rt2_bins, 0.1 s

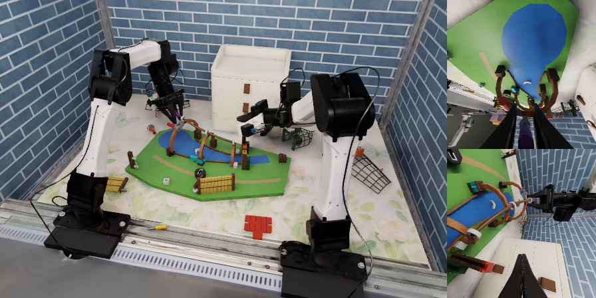R 386 -42 160, 27 91 -32, 19 27 94, 0. L 394 184 127, -21 -37 -91, 89 -46 -2, 26. Camera -467 -153 704, 77 15 -62, 20 -98 0

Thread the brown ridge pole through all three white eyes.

0 128 128 128 128 128 128 255 130 131 131 128 119 123 181
